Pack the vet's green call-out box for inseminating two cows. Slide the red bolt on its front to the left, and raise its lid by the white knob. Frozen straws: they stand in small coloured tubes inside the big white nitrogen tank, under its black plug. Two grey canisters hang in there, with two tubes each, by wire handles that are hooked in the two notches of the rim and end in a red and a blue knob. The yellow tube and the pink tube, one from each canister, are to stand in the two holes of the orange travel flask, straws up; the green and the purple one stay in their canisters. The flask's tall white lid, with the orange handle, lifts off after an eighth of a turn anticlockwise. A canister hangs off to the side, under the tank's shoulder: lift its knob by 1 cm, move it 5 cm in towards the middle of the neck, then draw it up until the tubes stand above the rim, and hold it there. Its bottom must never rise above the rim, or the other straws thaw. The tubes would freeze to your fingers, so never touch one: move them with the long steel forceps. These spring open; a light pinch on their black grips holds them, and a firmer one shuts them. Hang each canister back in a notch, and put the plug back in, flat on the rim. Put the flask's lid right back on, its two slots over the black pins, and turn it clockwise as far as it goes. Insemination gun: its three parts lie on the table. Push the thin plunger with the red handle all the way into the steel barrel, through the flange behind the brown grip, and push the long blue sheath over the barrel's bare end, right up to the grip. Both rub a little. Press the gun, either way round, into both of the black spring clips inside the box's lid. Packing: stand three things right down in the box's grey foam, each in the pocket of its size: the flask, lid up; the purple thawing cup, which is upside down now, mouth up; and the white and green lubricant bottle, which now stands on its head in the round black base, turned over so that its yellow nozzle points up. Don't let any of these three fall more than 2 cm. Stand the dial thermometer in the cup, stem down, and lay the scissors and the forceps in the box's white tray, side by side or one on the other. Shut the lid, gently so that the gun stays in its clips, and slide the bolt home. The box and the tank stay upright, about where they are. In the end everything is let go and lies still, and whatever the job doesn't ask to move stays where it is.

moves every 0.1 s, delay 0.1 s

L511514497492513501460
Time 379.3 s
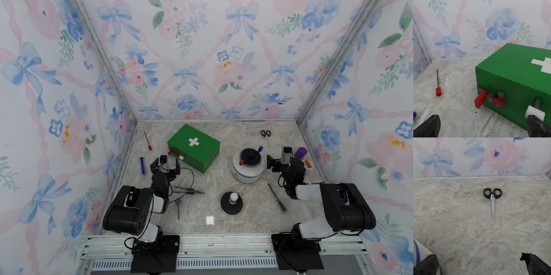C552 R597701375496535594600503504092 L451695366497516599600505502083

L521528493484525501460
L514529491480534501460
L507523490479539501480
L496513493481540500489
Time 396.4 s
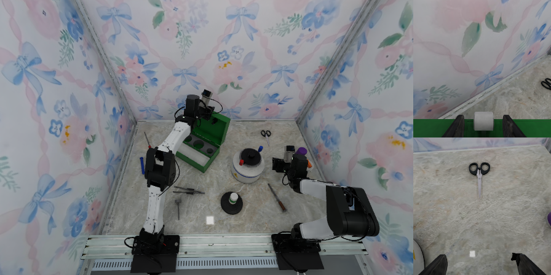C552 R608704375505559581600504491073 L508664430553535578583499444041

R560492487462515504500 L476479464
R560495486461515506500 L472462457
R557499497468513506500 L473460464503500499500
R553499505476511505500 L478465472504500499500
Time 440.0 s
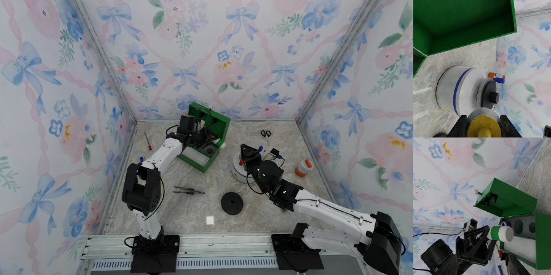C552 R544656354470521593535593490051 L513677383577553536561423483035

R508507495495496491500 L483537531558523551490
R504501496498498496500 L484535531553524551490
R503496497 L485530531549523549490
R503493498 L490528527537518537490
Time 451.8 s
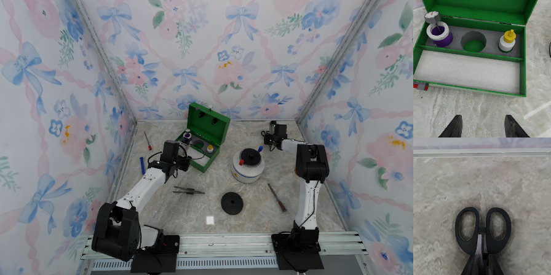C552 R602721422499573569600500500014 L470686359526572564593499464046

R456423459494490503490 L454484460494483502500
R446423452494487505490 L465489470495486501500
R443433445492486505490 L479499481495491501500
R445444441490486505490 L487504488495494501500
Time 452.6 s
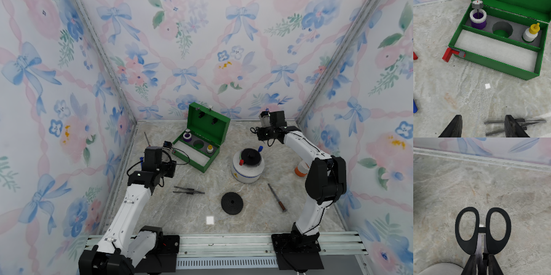C552 R567684399476577559595508529014 L460681351517573566597499476046

R427447457501481507490 L496502496498497500500
R424453461503480507490 L497501497
R421465466505479507490 L497501498
R419475471506479506490 L498501499
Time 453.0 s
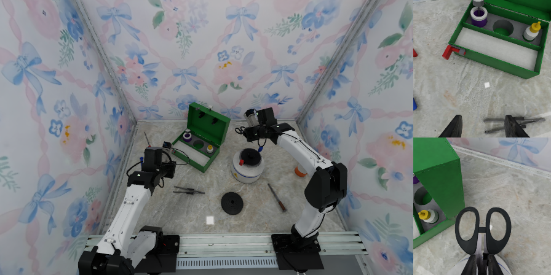C552 R545674391462575555588511547013 L459681350517574565597498477046

R419486478507479505490
R417495487509479505490
R418511495509480503490
R419523497508480501490
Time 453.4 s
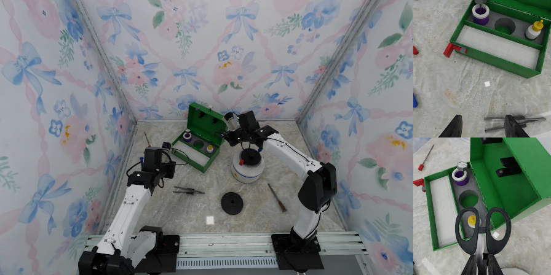C552 R519675384448570549575510565013 L459681349516575565598498478046

R422527500508482500490
R425526503510483500490
R432521506510486501490
R438517508510489501490
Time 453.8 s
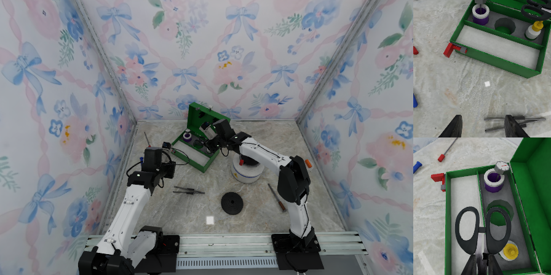C552 R494689384442570541562506578013 L459681349516575565598498478046

R452514509510492502490
R464512508509495503490
R482516504506497502490
R492519503503499501490
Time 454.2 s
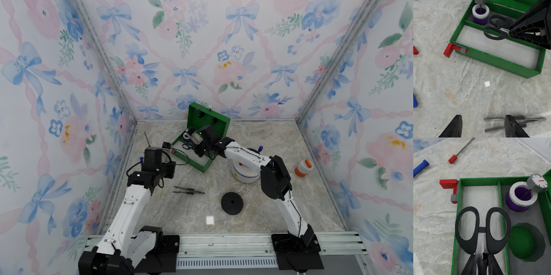C552 R482698385438567541557502582013 L459681349516575565598498478046

R498513501
R501512498
R501510498
R501506498
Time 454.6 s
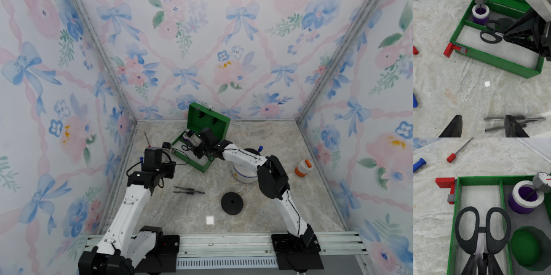C552 R481702386438566542557501582013 L459681349516575565598498478046

R500502499
R501503498
R501504498
R501504497
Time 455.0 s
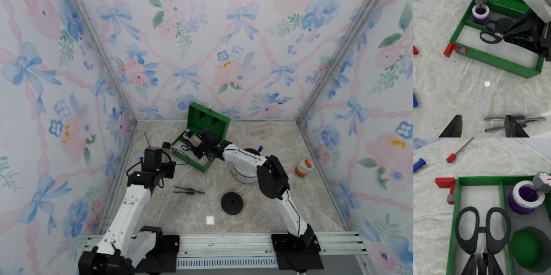C552 R481702386438566542557501582013 L459681349516575565598498478046

R501503498
R501501498
hold
R500498499
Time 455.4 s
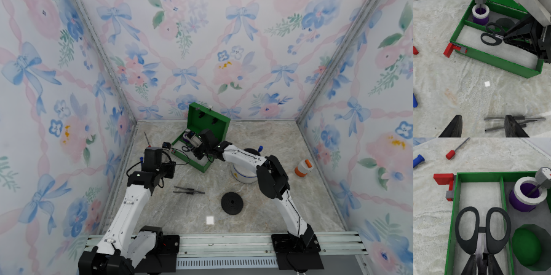C552 R482703386438567542557501582013 L459681349516575565598498478046

R499496499
R499496500
R499496500
R499496500
R499496500
R499496499
R499496500
R499496500
R500496500
R500496501
R499499500499499500490 L491499513503494500493
R498501500499497500490 L482499527505488499493
R497509502499497500490 L466509543504479499500
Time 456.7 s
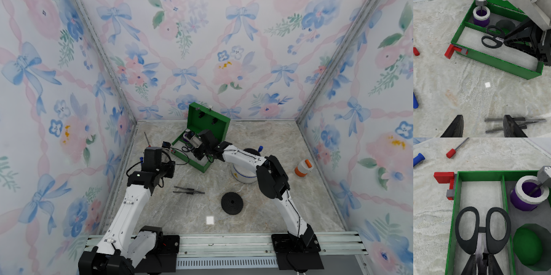C552 R481703385438566542556500583013 L456681353512573567599499484040

R496517504499497501490 L454519554502473499500
R498527503498498500490 L447525561501470500500
R500535501496498499490 L445522564502470500500
R501535499496499498490 L445519565504471500500
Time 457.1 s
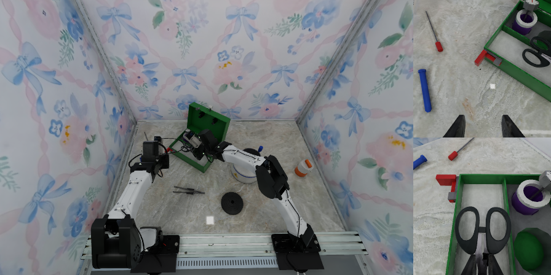C552 R480704386437565541555500584013 L442692367495576564600499509040

R503532498495499498490 L444520564504472500500
R503527498496499498514 L447520561504474501500
R503523499496499498510 L450521558503477501500
R504521496496499498508 L460522549504482501500
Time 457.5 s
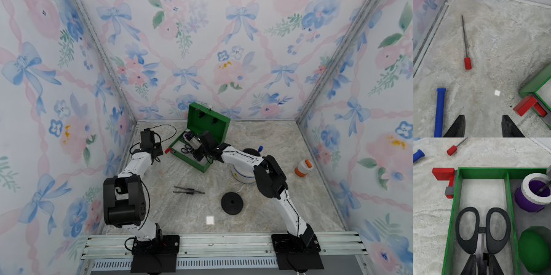C552 R480707386437566541555500584024 L426700387478576561594500534040

R507520494495499497500 L468522542504487501500
R514506489495499497500 L479527527502492500500
R520490485495499497500 L487532518499495500500
R532474471494500498500 L492525509499497500500
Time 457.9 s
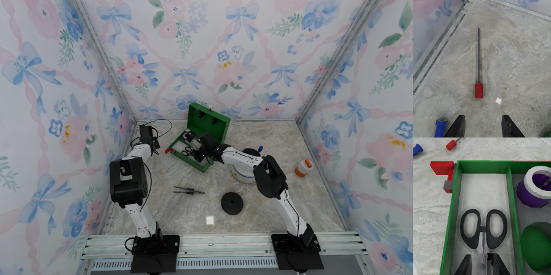C552 R482711383439569538554501584023 L418708397471574561590500543040

R539456462495501499500 L495518505498497500500
R551454451493503499500 L496509503
R557462445492504498500 L496506503
R564479441489506495515 L496507502
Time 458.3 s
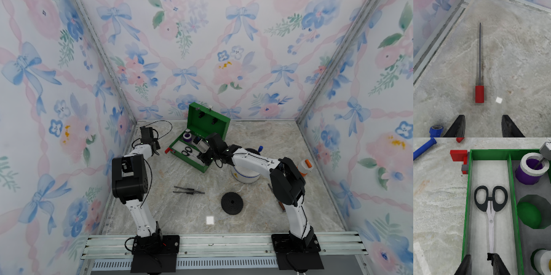C552 R496696370440571537555503584023 L418710397471575560590500544040

R567490440487507493515 L497507501
R571497442486508492509 L497508501
R575501443486508491500 L497508501
R580505446486510490500 L497507501
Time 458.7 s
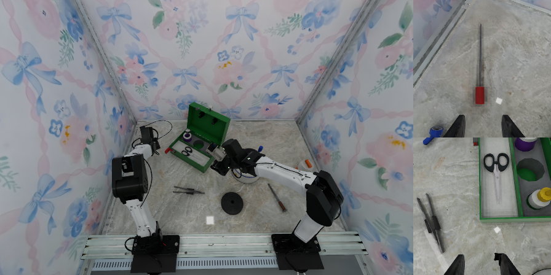C552 R516690351445577533558507581038 L417711398470575560590500545040

R582510447486510489500 L498505500
R584515448485511488500 L499502500
R585519448484512487500
R586523449484513487500
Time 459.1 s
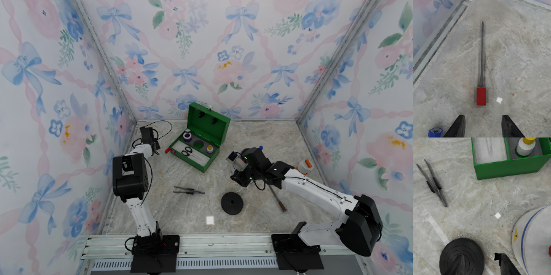C552 R540689337454583532566508575038 L417712398470575559589500545040

R586525449484512486500
R586528450484513485500
R586529451483512484500
R585531454483515483500
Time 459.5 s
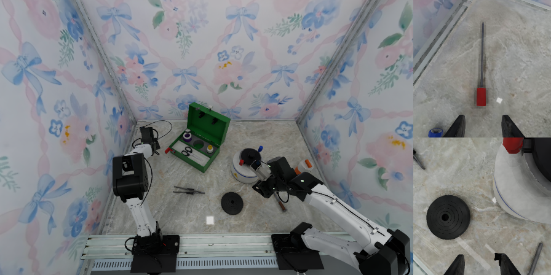C552 R565692326467589531578507562038 L417712398470575559589500546040

R584531455482516483500
R575528463485518485500
R567525471487518488500
R547528479490514492500
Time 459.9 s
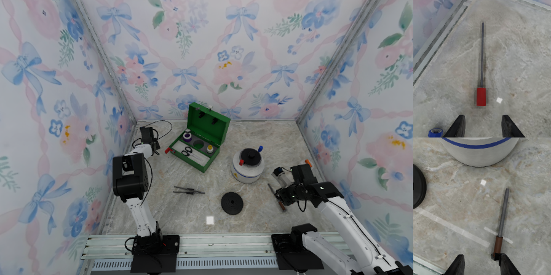C552 R590698319486595530591500541038 L417712398470575559589500546040

R531533485492510495500
R513535484492503498500
R504531485492501499500
R501520488493500500500
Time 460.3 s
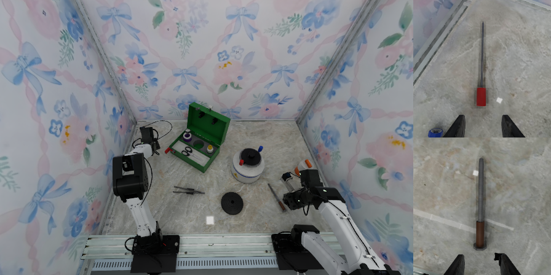C552 R597708316492597525594499534038 L417712398470575559589500546040

R501512491495500500500
R501507492495501500500
R500507491495501500500
R500508490494501501500
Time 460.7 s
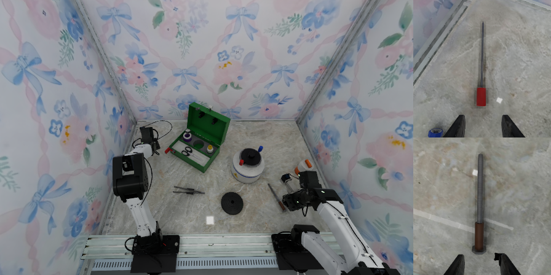C552 R598709316493596526594498534038 L417712398470575559589500546040

R500508489494501501500
R500506490494501501500
R500504492496501501500
R500503494497501501500
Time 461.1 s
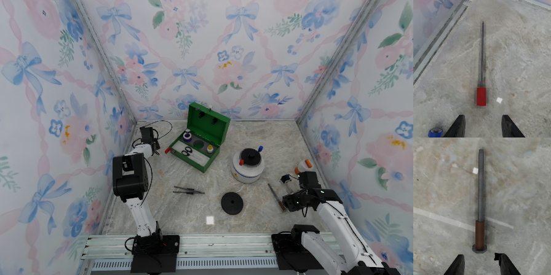C552 R598710314493597522594499534038 L417712398470575559589500546040

R500501496
R499501497
hold
hold
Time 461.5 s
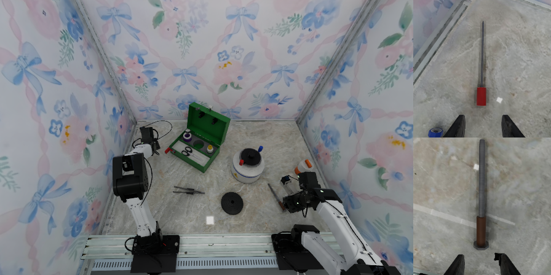C552 R598711313493598520594500533038 L417712398470575558589500546040

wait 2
R500503508503500500500 L499502505502501500500
R501507515506501500500 L498505510504502500500
R500517518507502500500 L496515513504502500500
R499525519507502500500 L493523515504502500500
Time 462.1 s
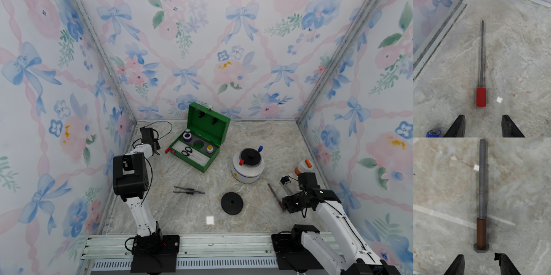C552 R598713314493597522594500533038 L417715399470575559589500545040

R498530513504502500500 L492526514502502500500
R498529509502501500500 L493525512
R498520508502501499500 L495513511503502500500
R499512508502500499500 L497504509504502500500
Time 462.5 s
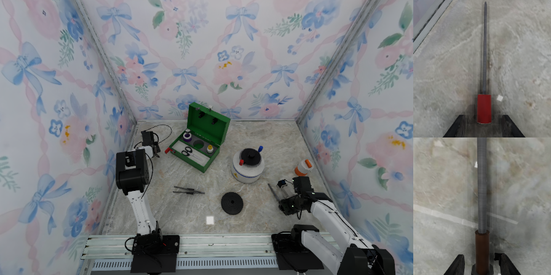C552 R597724313492598518595502531038 L414726401470577557589501545039

R499504509503500499500 L498499507503502500500
R500501508503500499500 L499498505
R500499507503500499500 L500499504
R500499505 L500499503
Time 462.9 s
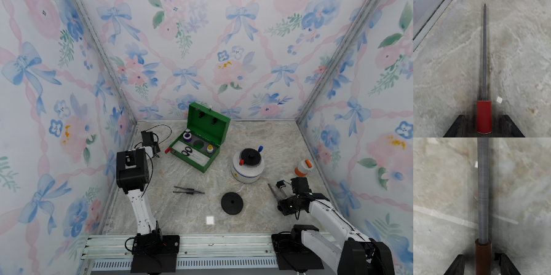C552 R597725314492598519595502532038 L414726401471576558589500545039

R500499505 L500499503
R500500504 L500498503
R500500504 L500499503
R501500502 L499499502
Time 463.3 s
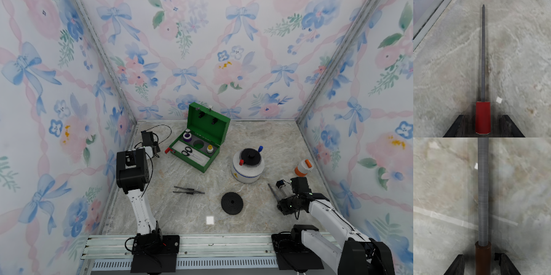C552 R597725315492598520595501532038 L414725402471575559590500544039

R502500501
hold
hold
hold
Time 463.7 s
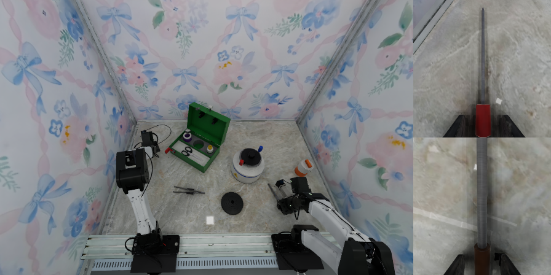C552 R597725315493598521595500532038 L414725402471575560590499544039

hold
hold
R500500500500500500472 L500500500500500500471
R499500500500500500472 L500500500500500500471
R499500499499500500484 L500501499499500500484
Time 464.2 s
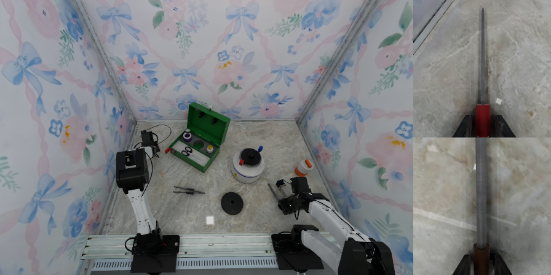C552 R597725315493598521595500532014 L414725402471575560590499544014

R500500497 L500501499
R499496490495500500500 L501499495497500499500
R499492484492500500500 L502496492495500499500
R498475496498504502506 L508483491495503498506
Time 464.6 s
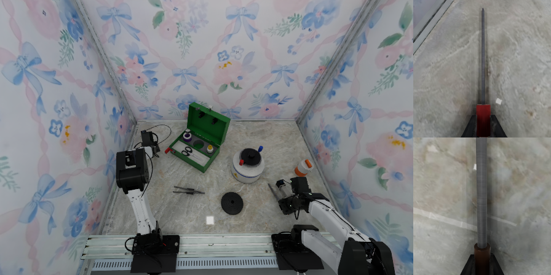C552 R597725314493598518595501531014 L414725402472575559590500544014

R497460509503509503500 L513470489494507497500
R489446537515516508500 L532459480493515493500
R482439559523520512500 L549449475494522490500
R475438570527525519500 L565443469495528488500
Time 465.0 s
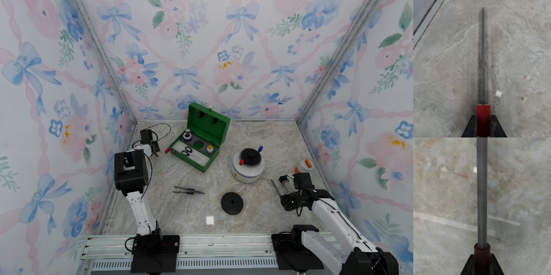C552 R594711323491595531598503519015 L420715398483580558594496533014

R471436577529529525500 L576445462495533487500
R468433581530532532500 L584453454493536485500
R467428584532532536500 L584460449491537485500
R467421585534533542500 L582462448491537484500
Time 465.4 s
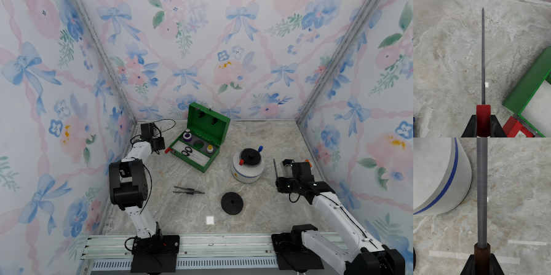C552 R587699341484583553598522496015 L440700391509581558599486505014

R467415586535533546500 L581459448493537484500
R467409585536531551500 L580453450495537483500
R468404584537529554500 L580445453497537482500
R471402581538526557500 L579442453498537481500
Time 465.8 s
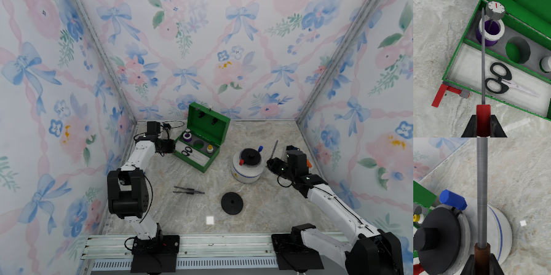C552 R577684362475559577575562477015 L463690380539581544592471472014

R473399578539524559500 L578442451498537480500
R474406572536519557500 L576444449498536480500
R474412566534515554500 L574444449498535479500
R476427551529511542500 L568448454498532481500
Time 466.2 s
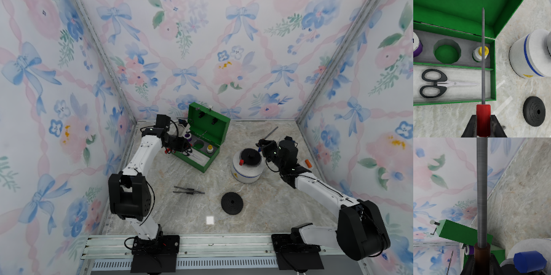C552 R567671384473528592532593481015 L486675371564572526570458443014

R478441539524509532500 L561454460498528482500
R477453518519505521500 L550468471496521486500
R476461505515503514500 L541478479495515490500
R481465498512501509500 L535486488495510493500
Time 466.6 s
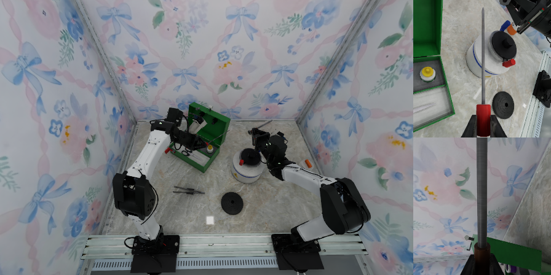C552 R559666392474512596510599490014 L503664365577562511549452428014

R487469499511501506500 L532488494496507495500
R496473502509501505500 L525490495496504496500
R499475503508502504500 L519492495496503496500
R499476503508501503500 L511493493497502497500
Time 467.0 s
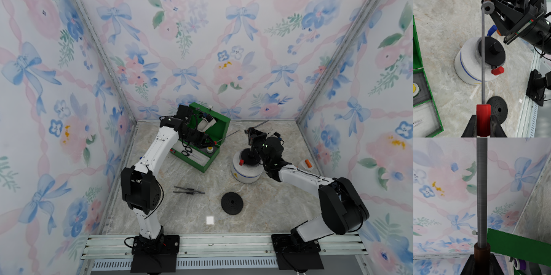C552 R556664391474509596507599493014 L510663365579561506545450426014

R498477503508501503500 L507492494497502497500
R498477503508500503500 L506492493498502497500
R498477503508500503500 L505492493498502497500
R498479502507500502500 L505494492497502497500
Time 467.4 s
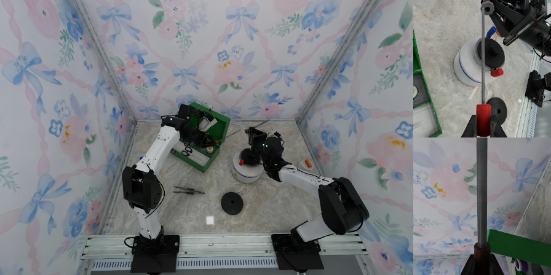C552 R556662391474506596506600495014 L511662366579561507544450426014

R498484502505500502500 L505494491497502497500
R498491501503500501500 L504494492497501498500
R499497500 L503495494
L501496496
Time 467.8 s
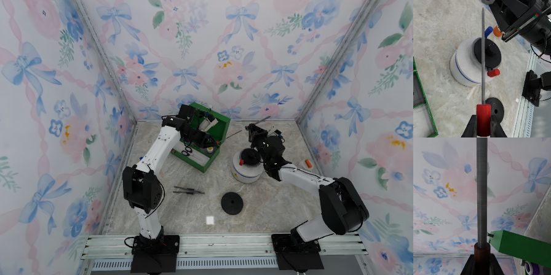C552 R555657392474501597504600500014 L512662364580559504543448426014

R500503500 L500497498
R500503500 L499498499
R500503500 L499498499
R500503500 L499498499
